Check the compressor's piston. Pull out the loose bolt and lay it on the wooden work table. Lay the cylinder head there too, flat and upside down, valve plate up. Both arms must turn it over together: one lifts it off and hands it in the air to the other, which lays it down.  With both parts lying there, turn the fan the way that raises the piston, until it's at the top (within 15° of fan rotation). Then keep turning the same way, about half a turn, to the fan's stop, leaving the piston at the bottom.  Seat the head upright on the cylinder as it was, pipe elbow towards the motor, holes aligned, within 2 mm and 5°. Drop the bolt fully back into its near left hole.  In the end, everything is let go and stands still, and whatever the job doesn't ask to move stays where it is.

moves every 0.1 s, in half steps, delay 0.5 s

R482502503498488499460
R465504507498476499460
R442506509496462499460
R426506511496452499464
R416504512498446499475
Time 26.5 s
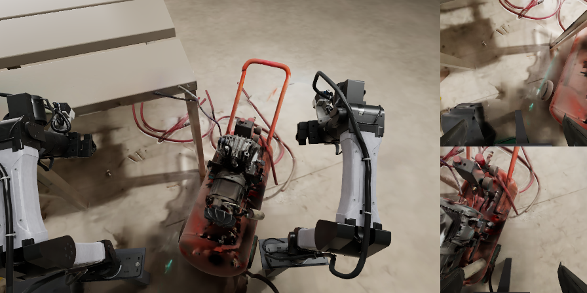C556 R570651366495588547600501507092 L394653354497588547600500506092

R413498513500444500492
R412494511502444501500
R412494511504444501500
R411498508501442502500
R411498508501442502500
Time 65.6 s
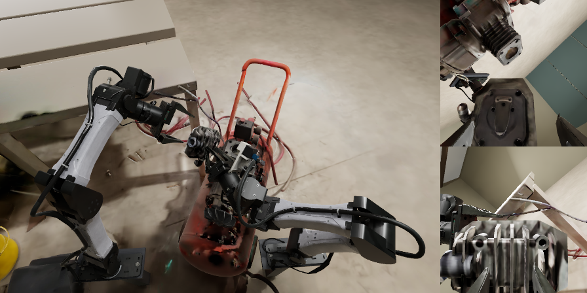C556 R494652354455488588556574538040 L477651370579561506540441570080

R505442489508496517490 L516490471
R505442489508496517490 L511488474
R505442491508496517490 L506486477
R505442491508496517490 L501486480
R505442491508496515490 L501488482
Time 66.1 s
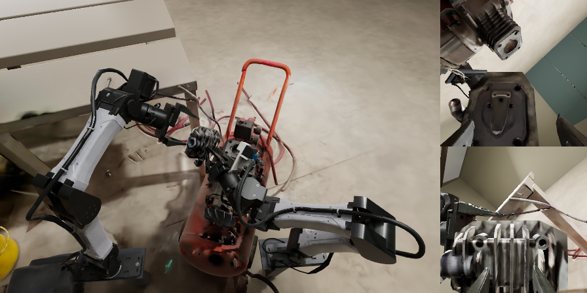C556 R494652354455488588556574538040 L480650368580559505539441570080

R505442491508496515490 L501488482
R505442491508496517490 L501488480
R505442491508496515490 L501486480
R505442491508496515490 L501486480
R505442491508496515490 L501486482
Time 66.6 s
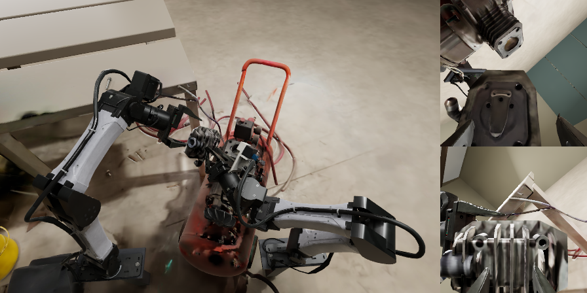C556 R494652354455488588556574538040 L482650367580559505539441571080

R505442491508496517490 L501486482
R505442491508496515490 L501486480
R505446491508496515490 L501486480
R504446493508496515490 L501486482
R502448492508496515490 L501486482
R502448492508496515490 L501486482
R502450492506496514490 L501486482
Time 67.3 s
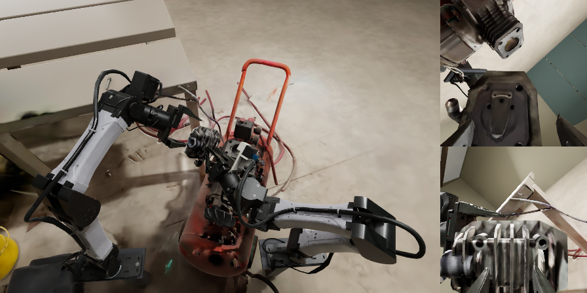C556 R494651354455488588555574539040 L482650367580559505539441571080

R502452492507496512490 L501486482
R502452492507496512490 L502488484
R502452492507496512490 L503492490
R502452492507496512490 L501500496
R502452492507496512490 L500504500
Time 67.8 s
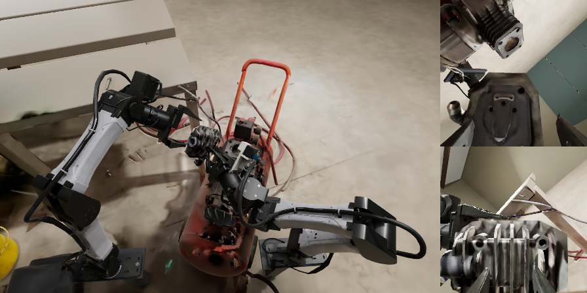C556 R494651354455487588555574539040 L481650366580559505539441571080

R502456494505496512490 L500504500
R499462496505496512490 L500504500
R497472497504498507490 L500504500
R496482499 L500504500
R496486499 L500504500
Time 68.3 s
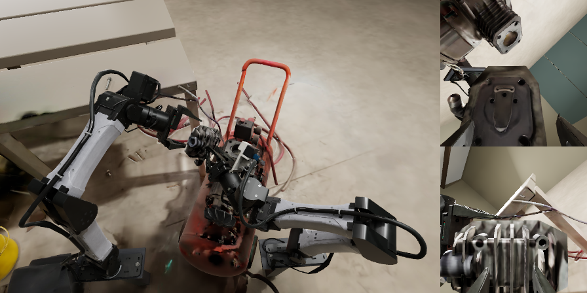C556 R495650353455486588554574540040 L482648364581558506539439569080

R496486499 L500504500
R496486499
R496486501
R498486501
R498486501
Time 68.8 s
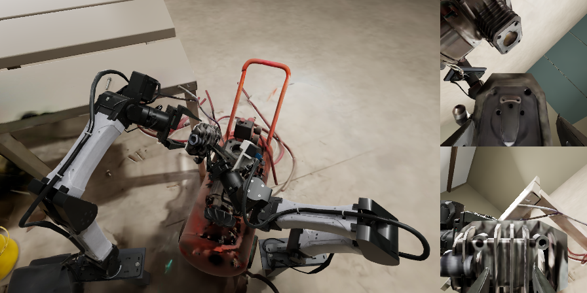C556 R495647353454483587552575541040 L482648364581558506539439569080

R498486501 L505502497500502500500
R498486501 L510504492
R498486501 L515504490
R498488501 L513502489500504500500
R498494501 L511498489
L506496493
L504496495
R498504501 L501496498
L499496498
L499496498
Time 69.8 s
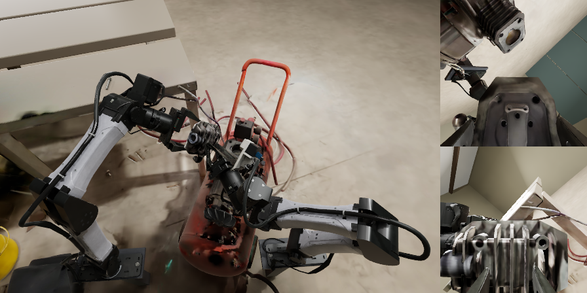C556 R495645353455482587550576542040 L484649363581559504540440569080

R498504501 L501496498
R498504501 L501494498
R498504501 L501496498
R498504501 L501496498
R498504501 L501496498
L499496498
L499496498
L501496498
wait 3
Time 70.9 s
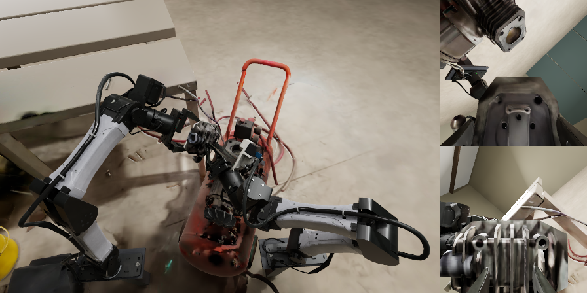C556 R494645353454482587550575542040 L485650362581559504541440569080

L505496497
L510494494501504498500
L508494494
L510494492502504499500
L513492491502506499500
L510494492
L515492490501506498500
L518492486501508498500
L519490484501508498500
L500500500500500500500
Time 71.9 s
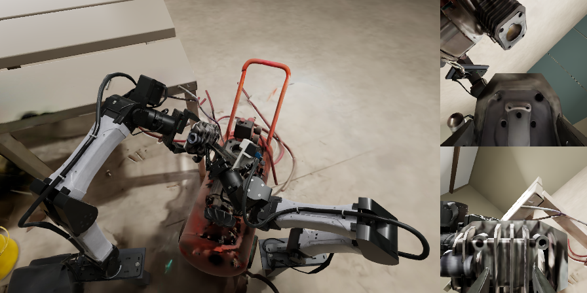C556 R494645353454482587550575542040 L486649361581559503541439568080

hold
hold
hold
L498500501
L493500504
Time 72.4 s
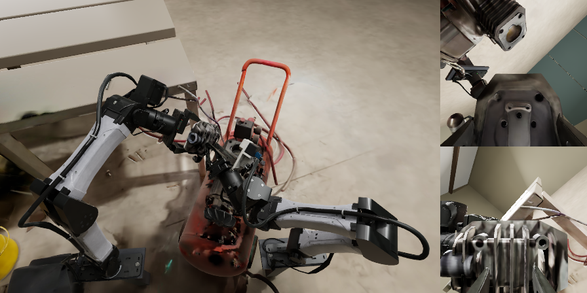C556 R494645353455482587551575542040 L486649361580559504542439568080

L492500506
L494500507
L496498505
L498496506
L500494506499502498500
L500494506
L500494506
L500494506
L500494506
L500494506
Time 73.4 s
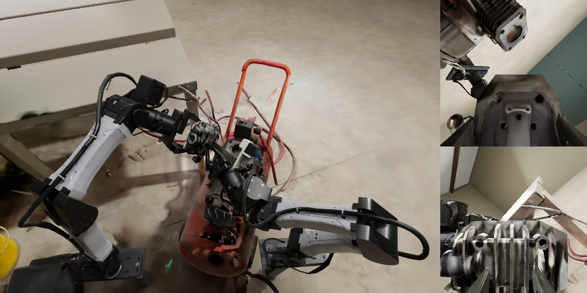C556 R494645353454482587550575542040 L486650361580560504542440568080

L500494506
L500494506
L502496507
L502498507
L502504507
L500504508
L500504506
L500506506
L500506506
L500506506
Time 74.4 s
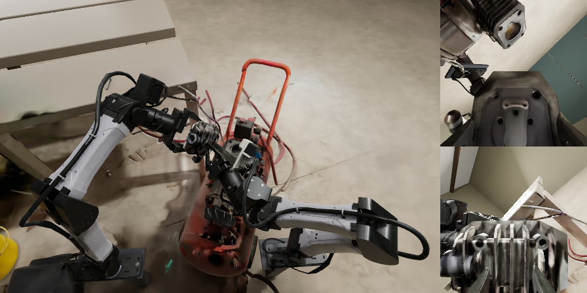C556 R494645353454482587550575543040 L486648361581559503541440568080

L500506506
L500506506
L500506506
L500504506
L499502504
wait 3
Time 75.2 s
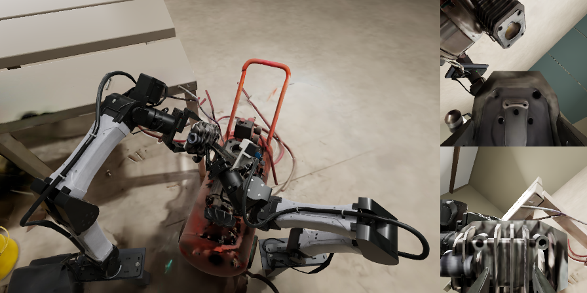C556 R494645353454482587550575542040 L486649361581559503541440568080

L503498497501502498500
L505496491501504498500
L508496486
L513496485502506501500
L515496481502506501500
L515494483502506501500
L517496484502506499500
L517496484502506499500
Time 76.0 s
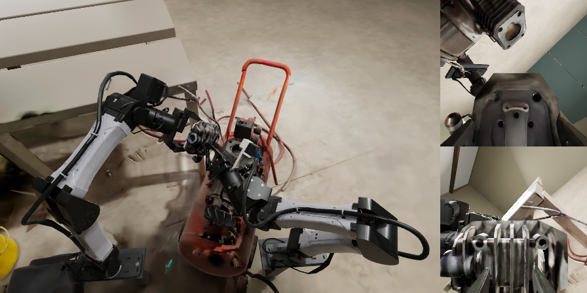C556 R494645353454482587550575542040 L486649362581558502542440568080

L517498484502506501500
L522496481502508501500
L527496476502510499500
L525496476501510498500
L500500500500500500500
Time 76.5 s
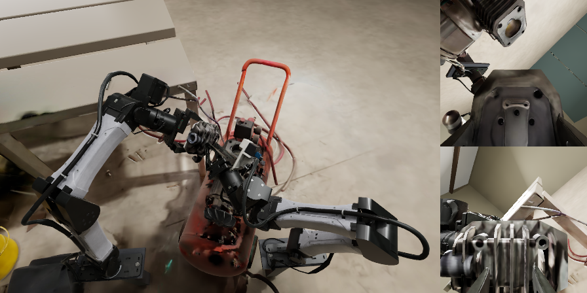C556 R494645353454482587550575542040 L487648361581558501543439567080

hold
hold
L505500495
L508500494
L511498491500504500500
L508500492500504500460
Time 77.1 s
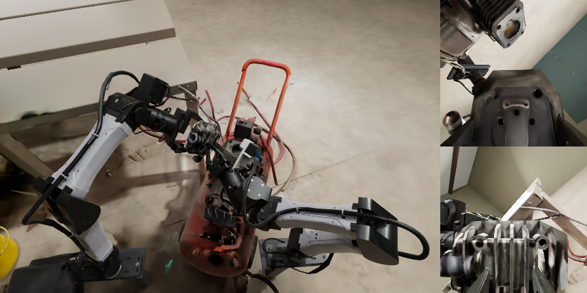C556 R495645353455482588551576542040 L487648361580559502544439566080

L508498494500502500460
L507502491500502500460
L507502491500502500460
L507502491498502499460
L507502491
L507502491
L507502491
L507502491
